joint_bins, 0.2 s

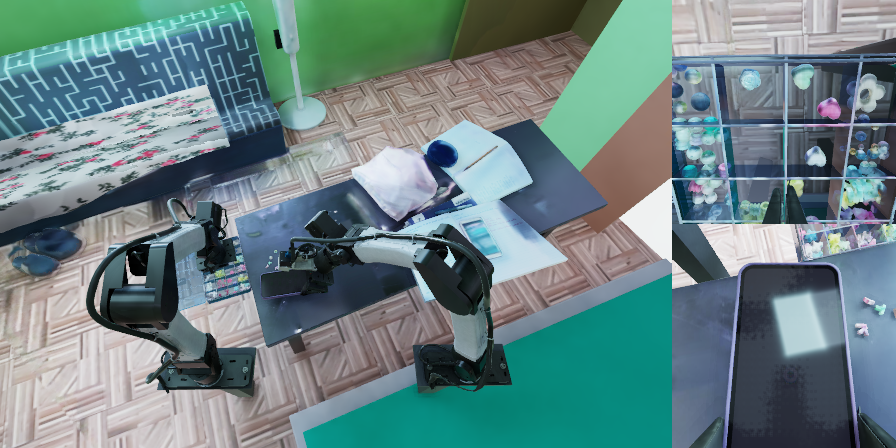R joints 51 113 71 -21 -28 -39, 219 89 48, -12 61 -78, 99 13 -4, 73. L joints 1 95 47 -33 -3 -16, 288 326 1, 16 7 -98, 30 -95 -2, 1. Camera -140 1 926, 51 0 -86, -1 -100 0

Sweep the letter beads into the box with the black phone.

128 128 128 128 128 127 90 128 128 128 128 128 128 0
